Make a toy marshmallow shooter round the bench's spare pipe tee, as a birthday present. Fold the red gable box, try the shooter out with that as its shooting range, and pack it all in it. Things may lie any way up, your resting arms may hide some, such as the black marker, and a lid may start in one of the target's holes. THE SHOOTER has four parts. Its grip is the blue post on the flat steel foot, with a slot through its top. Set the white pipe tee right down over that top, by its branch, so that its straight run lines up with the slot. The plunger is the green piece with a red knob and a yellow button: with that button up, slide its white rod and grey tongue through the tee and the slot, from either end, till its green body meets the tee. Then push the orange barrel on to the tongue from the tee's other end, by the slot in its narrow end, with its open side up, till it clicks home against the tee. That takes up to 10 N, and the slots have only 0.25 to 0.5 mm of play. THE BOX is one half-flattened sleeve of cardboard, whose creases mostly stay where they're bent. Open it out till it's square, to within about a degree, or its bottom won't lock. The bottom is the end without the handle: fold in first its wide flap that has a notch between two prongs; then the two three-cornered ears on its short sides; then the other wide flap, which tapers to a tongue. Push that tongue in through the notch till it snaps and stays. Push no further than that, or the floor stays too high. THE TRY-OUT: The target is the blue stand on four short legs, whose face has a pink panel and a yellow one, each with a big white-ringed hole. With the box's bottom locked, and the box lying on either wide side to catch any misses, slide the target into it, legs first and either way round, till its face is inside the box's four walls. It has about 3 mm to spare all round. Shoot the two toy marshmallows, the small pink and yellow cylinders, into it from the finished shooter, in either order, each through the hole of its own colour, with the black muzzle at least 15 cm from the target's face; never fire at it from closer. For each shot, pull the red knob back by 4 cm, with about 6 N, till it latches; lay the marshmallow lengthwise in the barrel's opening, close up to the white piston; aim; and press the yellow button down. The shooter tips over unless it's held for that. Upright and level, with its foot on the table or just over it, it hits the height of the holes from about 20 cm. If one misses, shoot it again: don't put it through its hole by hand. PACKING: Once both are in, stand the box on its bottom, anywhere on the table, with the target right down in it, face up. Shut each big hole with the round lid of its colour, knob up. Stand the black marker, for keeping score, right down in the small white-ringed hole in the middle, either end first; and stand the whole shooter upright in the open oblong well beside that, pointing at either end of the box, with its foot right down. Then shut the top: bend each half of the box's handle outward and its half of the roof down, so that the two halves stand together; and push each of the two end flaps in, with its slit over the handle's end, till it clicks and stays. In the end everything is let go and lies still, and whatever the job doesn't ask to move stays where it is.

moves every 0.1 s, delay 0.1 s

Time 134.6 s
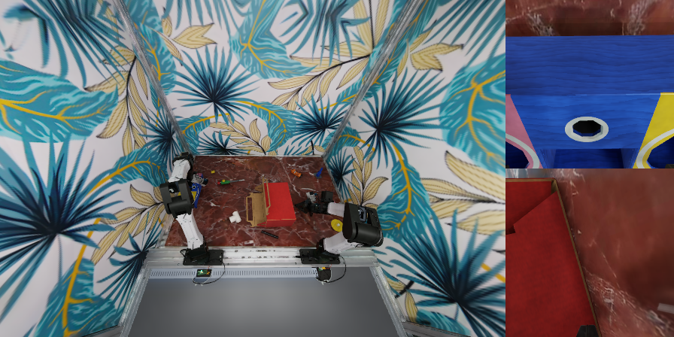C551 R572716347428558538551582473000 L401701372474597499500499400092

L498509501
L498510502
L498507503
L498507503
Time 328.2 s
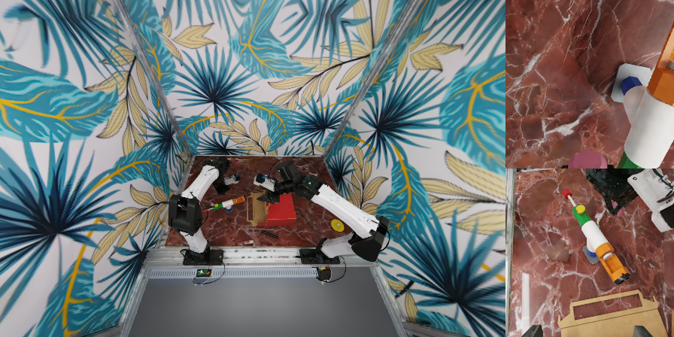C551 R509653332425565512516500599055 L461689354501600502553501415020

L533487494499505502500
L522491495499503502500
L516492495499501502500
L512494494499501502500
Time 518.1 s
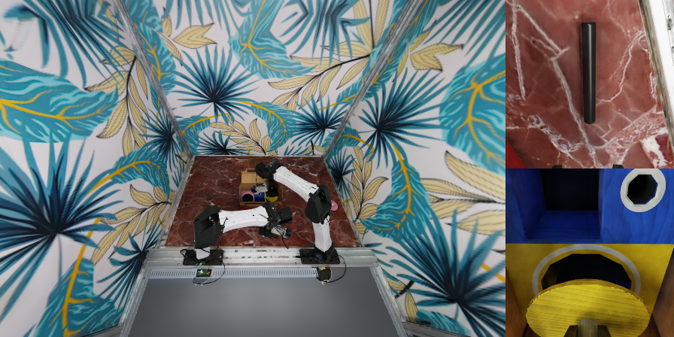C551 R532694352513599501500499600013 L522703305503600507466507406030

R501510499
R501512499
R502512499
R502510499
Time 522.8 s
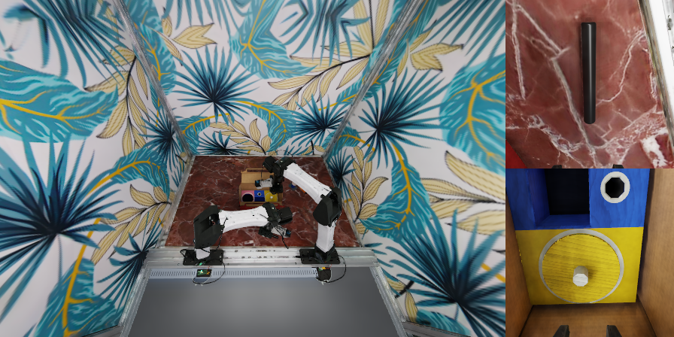C551 R533684353493600502502498600024 L522703305503600507466507406030

R483460494499496530500
R484458494500495531500
R485456494501495532500
R486454494501496532500
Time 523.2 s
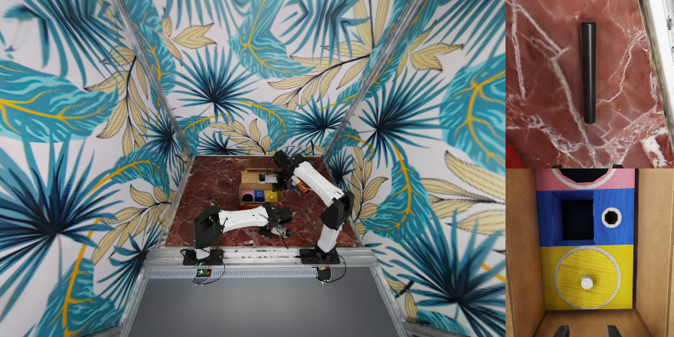C551 R531675352469595500502501600024 L522703305503600507466507406030

R486453495502496532500
R485463495502495525500
R486474494502495518500
R487481494502495512500
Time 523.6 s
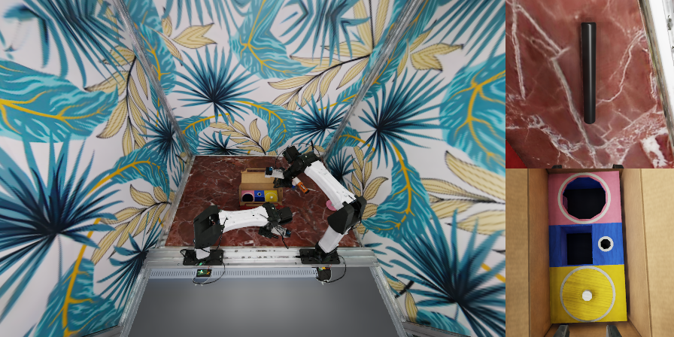C551 R531666352449586501503501600024 L522703305503600507466507406030

R490485495502496509500
R492485496503496507500
R492485496503497507500
R493486497503497507500
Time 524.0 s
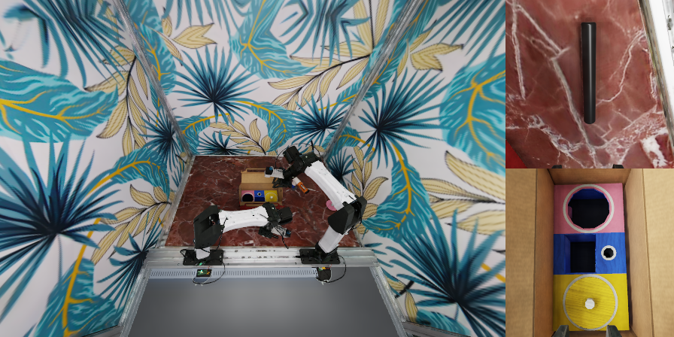C551 R530665352446584499502502600024 L522703305503600507466507406030

R493486497503497507500
R493486496503497507500
R493486496502497506500
R493486496502497506500
R493486496503497506500
R493485496503497506500
R493485497503497506500
R493486497503497506500
R494486497503497506500
R493486497503497506500
R493485497502498506500
R493485497502498506500
R493486496502498506500
R493485497502498506500
R493485497502498506500
R493486497502498506500
R493485497502498506500
R493486496502498506500
R493485496502498506500
R493486497502498506500
R493486497502498506500
R493485496502498506500
R493485496502498506500
R493485496502498506500
R493486497502498506500
R504474512505504508500
R515463527508510509500
R526465534509515509500
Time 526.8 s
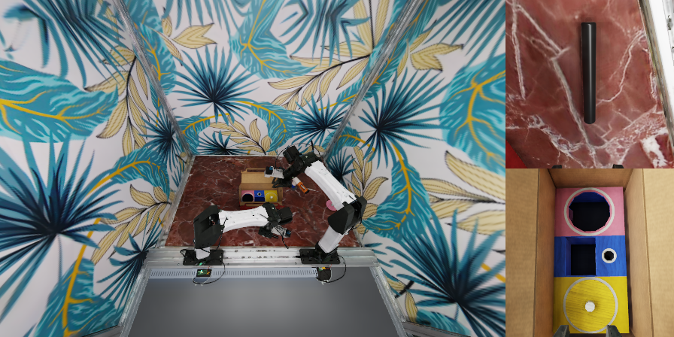C551 R530664353444583501503501600024 L522703305503600507466507406030

R532475533507517508500
R530487525504516506500
R530493521504516506500
R531496519504516506500
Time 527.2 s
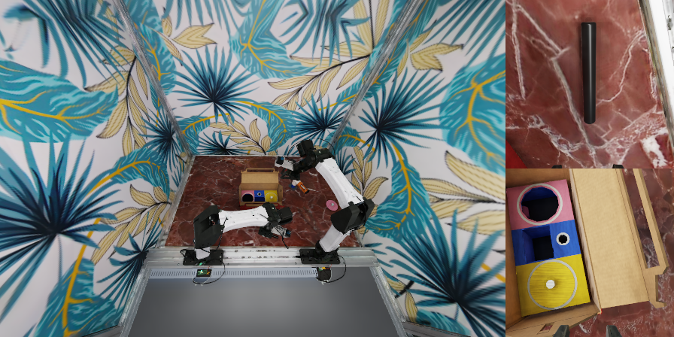C551 R543659364443580516522496598024 L522703305503600507466507406030

R533497519505516506500
R535496519506517506500
R535498518506517506500
R535499516506516506500
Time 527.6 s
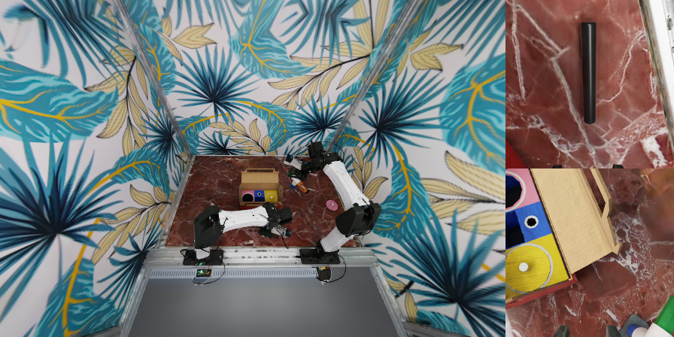C551 R555663369445579527539496592024 L522703305503600507466507406030

R535500515507516506504
R536500513507516505500
R536500511507516505500
R536500509508516505500
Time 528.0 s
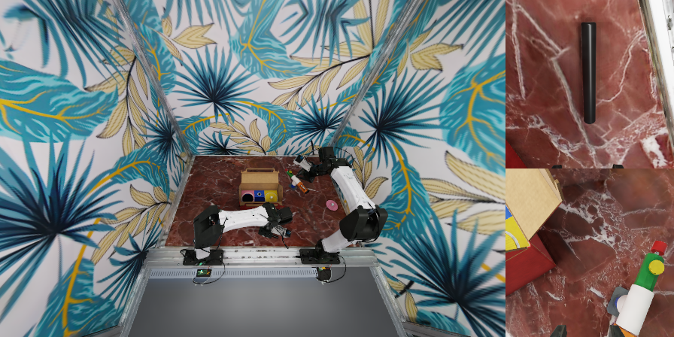C551 R569667371450578537556496583027 L522703305503600507466507406030

R537503507508517505500
R536504506508517505500
R536503504508516504500
R536503503508516504500
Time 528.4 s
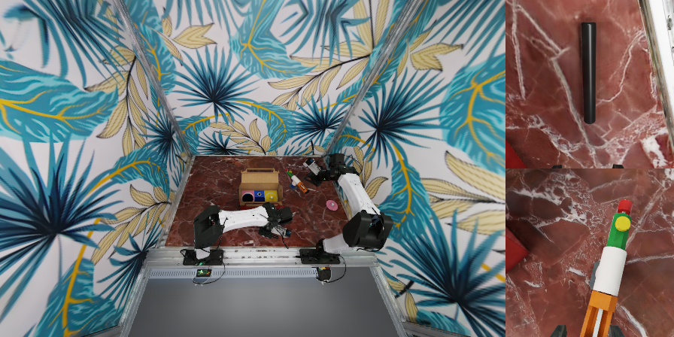C551 R582673371457577547571497570027 L522703305503600507466507406030

R537504501509516503500
R523499503508511503500
R523499501508511503500
R526500500509512502500
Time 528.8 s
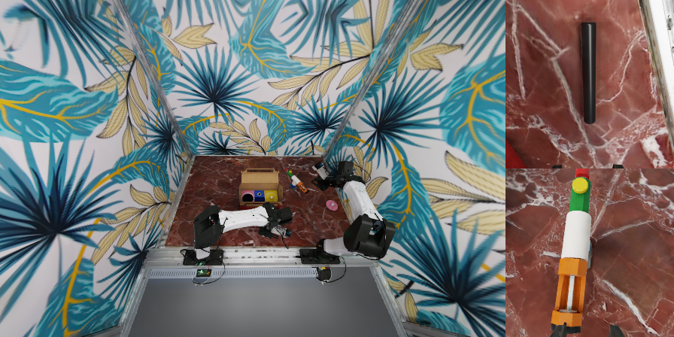C551 R594678369464575555582497557027 L522703305503600507466507406030

R532506494508515503500
R536508492508517502506
R534507492509516502506
R533507491509516501500
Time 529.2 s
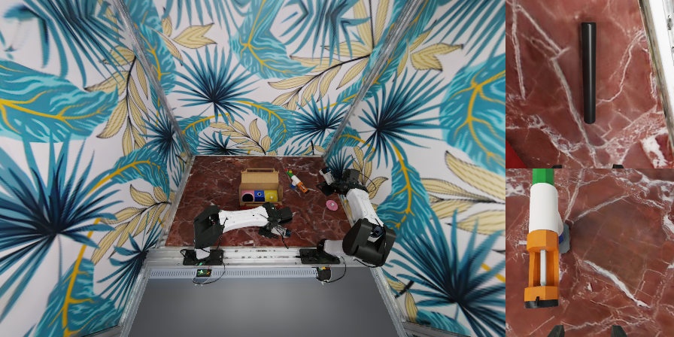C551 R604684364473574561590498543031 L522703305503600507466507406030

R532507489510516501500
R531507488510516501500
R530507488510516500500
R528507487510516500500
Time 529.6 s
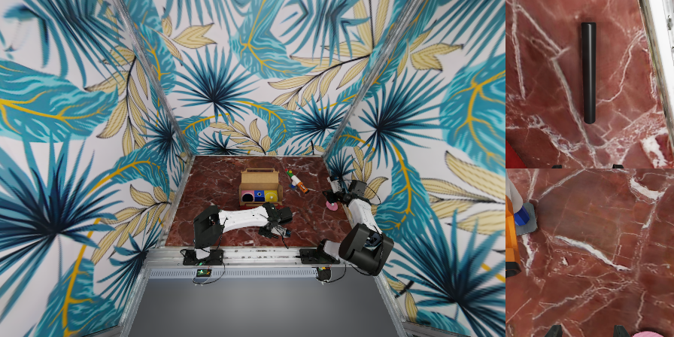C551 R614692357484572567597499524032 L522703305503600507466507406030

R528508485510516500500
R527507484510516499500
R525508483510516499505
R523507483510516498505
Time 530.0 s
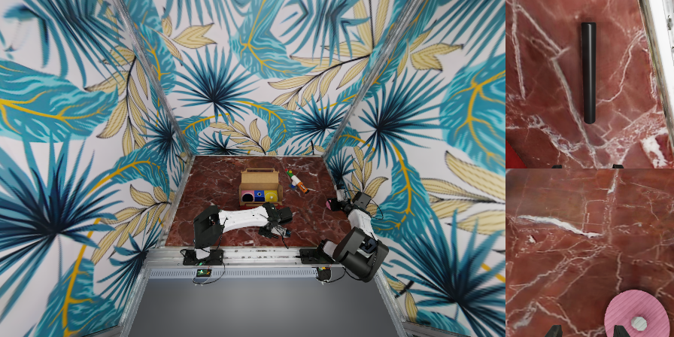C551 R623699348496570571600500505033 L522703305503600507466507406030

R521506484510515498500
R517500491509511497500
R515497494508509497500
R513496495508507497500
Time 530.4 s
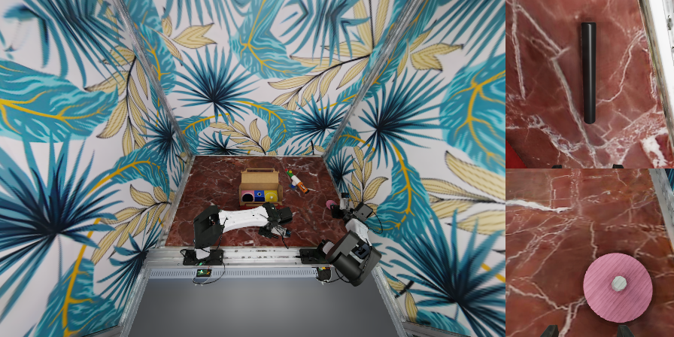C551 R627705340507568573599501489037 L522703305503600507466507406030

R511498494507507497500
R509499495507506498500
R508497497506505497500
R508495499506504497500
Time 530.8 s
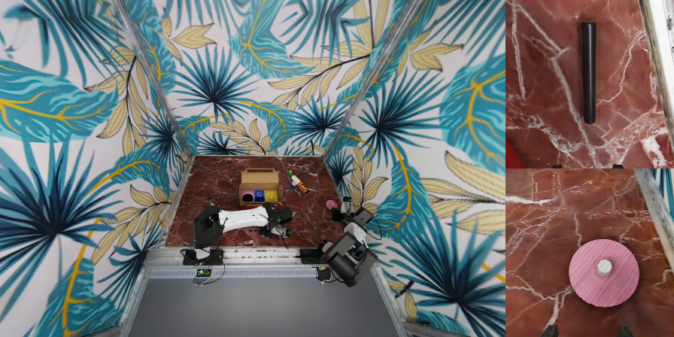C551 R629707337513567573598501482037 L522703305503600507466507406030

R508494499506504497500
R508495499506504497500
R507496498506504497500
R506495500505503497500
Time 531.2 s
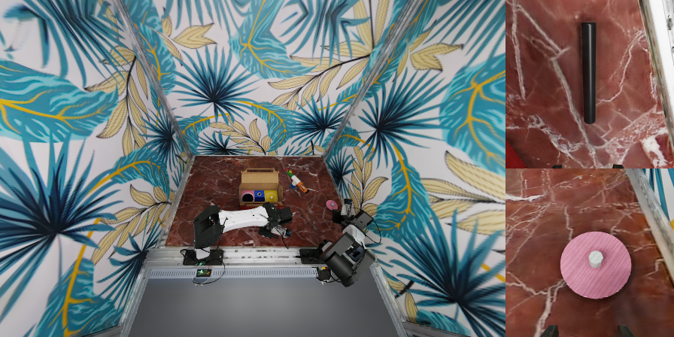C551 R631709334516566574597501477037 L522703305503600507466507406030

R506492503505502497500
R506490505505501497500
R505491504505500497500
R505492504504500497500
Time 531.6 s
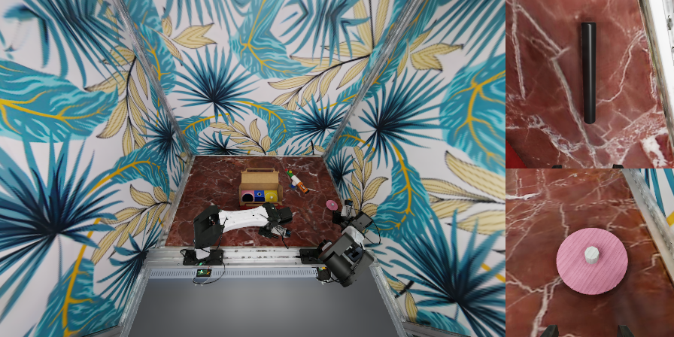C551 R631709334518565574597501475037 L522703305503600507466507406030

R504492504504500498500
R503492505504500498500
R503492505504500498500
R503492505504500498500
R504492504504500497500
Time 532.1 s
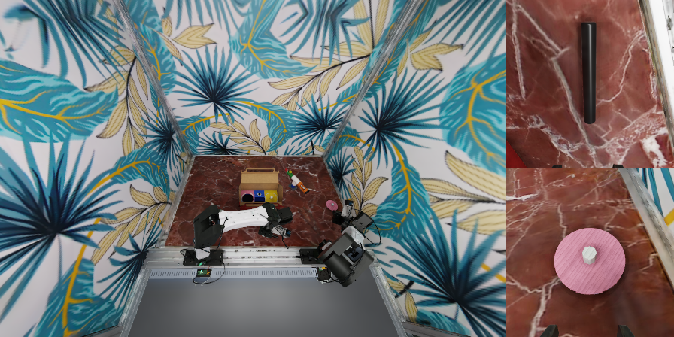C551 R631709334518565574597502475037 L522703305503600507466507406030

R504492504504500497500
R503493504504499498500
R502494504503499498500
R502495503503499498500
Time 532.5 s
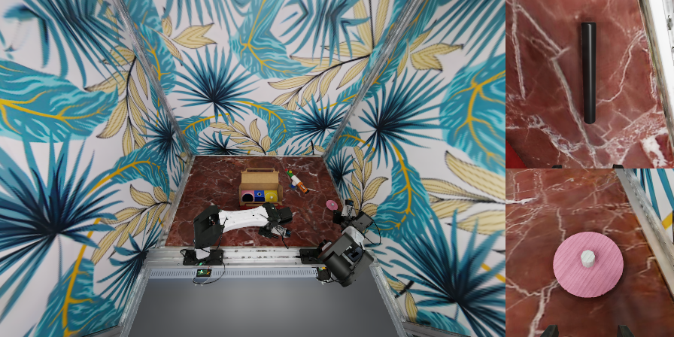C551 R632709334519564575597501475037 L522703305503600507466507406030

R502495503503499498500
R502495503503499498500
R501495503
R501496503
R501496503
R501496503
R501496503
R501496503
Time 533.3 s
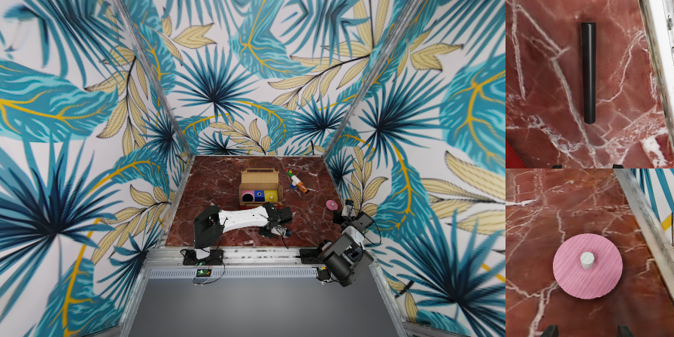C551 R632708334519563575597501475037 L522703305503600507466507406030

R501496502
R501497501
R500499501
hold
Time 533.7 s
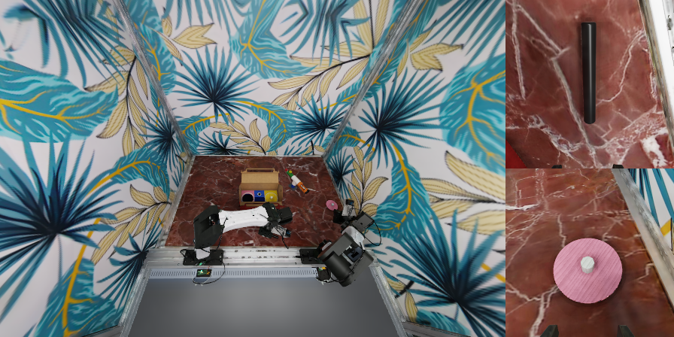C551 R632707335519562576597500475037 L522703305503600507466507406030

hold
hold
hold
R503507509
R505514518500499500500
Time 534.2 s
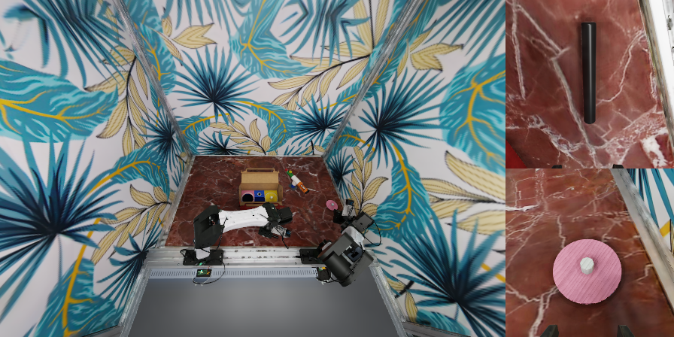C551 R632707335519561577597500476037 L522703305503600507466507406030

R507520526
R510520526
R513510522501502496500
R517501521503503494500
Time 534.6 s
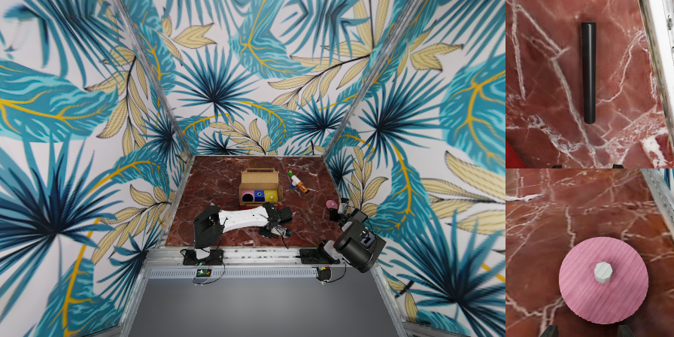C551 R631716341513565575598505480037 L522703305503600507466507406030

R516500519503503495500
R515501518502503495500
R515498517502503495500
R515496516502503495500
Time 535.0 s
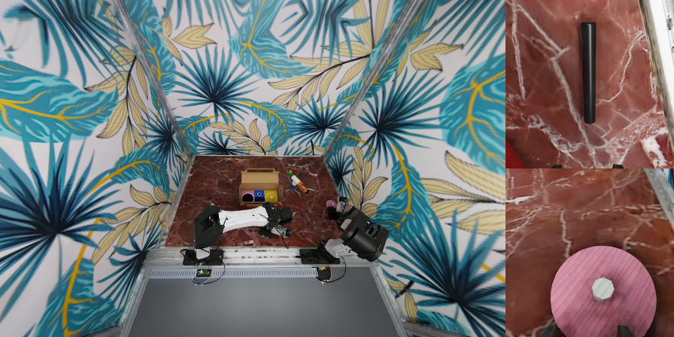C551 R632720345513564576598504479037 L522703305503600507466507406030

R514496515502503496500
R513498514502503496500
R512499514501502497500
R511500513501502497500
